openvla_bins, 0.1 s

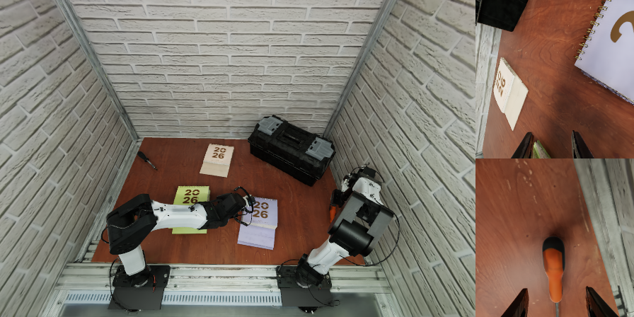R 444 209 870, 5 50 86, 93 29 -22, 55. L -26 180 880, 19 -18 97, 29 95 12, 35. Camera 876, 1 -63 -77

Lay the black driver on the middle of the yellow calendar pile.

128 128 128 128 128 128 151 112 116 137 125 124 108 101
